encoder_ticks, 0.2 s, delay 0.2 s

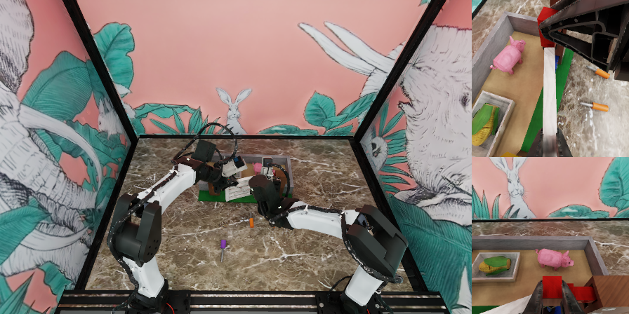R joints 49 101 60 13 48 20, 401 -46 173, 94 -5 -32, -5 -100 1, 18. L joints -24 103 78 -33 36 44, 376 63 149, 20 -70 -69, -96 -27 0, 12. Camera -106 61 884, 64 0 -77, 1 -100 1
2603,3194,2729,2200,2593,2278,18,1777,3216,2932,1667,2454,2548,12

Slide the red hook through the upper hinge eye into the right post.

2590,3179,2717,2194,2584,2279,0,1757,3222,2944,1672,2442,2531,0
